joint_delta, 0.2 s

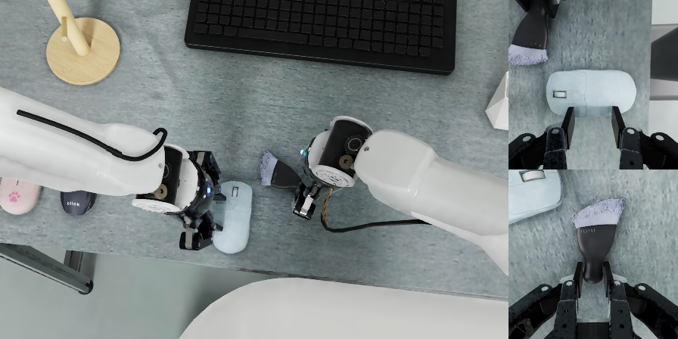R joints -53 -7 90 -68 35 -8 59, 367 -32 19, 5 15 -99, 95 -30 0, 27. L joints -78 23 -131 -100 -25 -4 -29, 309 98 43, 4 -26 -96, -100 4 -5, 43. Camera 94 25 981, 29 2 -96, 8 -100 0

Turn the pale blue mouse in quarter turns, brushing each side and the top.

R499513500510499501502473 L504499501504501500500499
